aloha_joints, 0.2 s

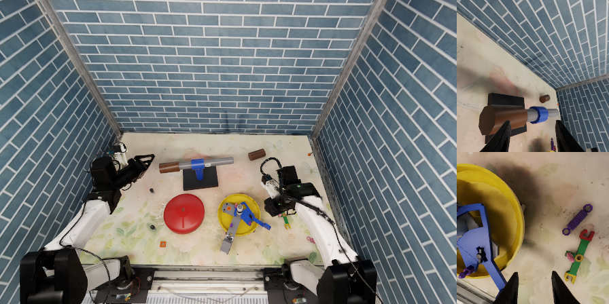R joints 9 68 53 -59 -11 -17, 231 -239 127, 23 22 -95, 46 -88 -10, 34. L joints 6 69 41 11 34 -50, 381 246 231, 83 -48 -27, -5 -54 84, 46. Camera -108 -59 899, 63 -1 -78, 0 -100 2
[0.101, 1.212, 0.712, 0.184, 0.600, -0.876, 0.50, 0.149, 1.191, 0.929, -1.035, -0.191, -0.292, 0.37]

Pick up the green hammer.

[0.101, 1.212, 0.712, 0.184, 0.600, -0.876, 0.50, 0.078, 1.327, 0.972, -1.091, -0.085, -0.235, 0.37]
